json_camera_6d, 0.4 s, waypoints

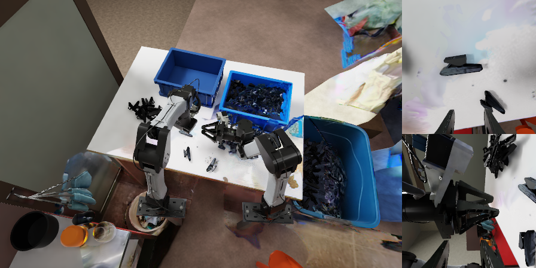R 13 -19 939, -97 -18 12, 2 50 87, 37. L -74 -18 992, 0 48 88, 87 44 -24, 35. Camera 959, -1 -46 -89
{"right": {"position": [0.013, -0.019, 0.939], "rotation": [0.222, -0.847, 0.484, 0.017, 0.499, 0.866], "gripper": 0.037}, "left": {"position": [-0.074, -0.018, 0.992], "rotation": [0.502, -0.761, 0.412, 0.865, 0.442, -0.238], "gripper": 0.035}}

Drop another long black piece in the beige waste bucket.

{"right": {"position": [0.018, -0.011, 0.928], "rotation": [0.201, -0.853, 0.481, 0.011, 0.493, 0.870], "gripper": 0.038}, "left": {"position": [-0.069, -0.017, 1.001], "rotation": [-0.351, -0.820, 0.451, 0.936, -0.313, 0.160], "gripper": 0.036}}
